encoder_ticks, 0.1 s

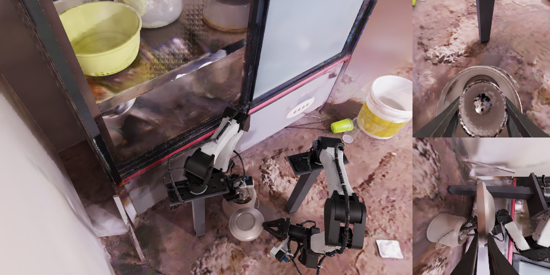R joints 158 168 67 -29 71 41, -135 -2 280, 55 80 -24, 14 20 97, 15. L joints -44 186 44 76 36 55, 78 15 153, -19 -64 -74, -96 29 -1, 65. Camera -484 321 1423, 57 -15 -81, -25 -97 0
3844,3957,2815,1713,2861,2518,15,1543,4169,2549,2907,2458,2671,65

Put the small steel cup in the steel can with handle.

3844,3957,2815,1713,2861,2518,11,1541,4172,2554,2906,2455,2665,59
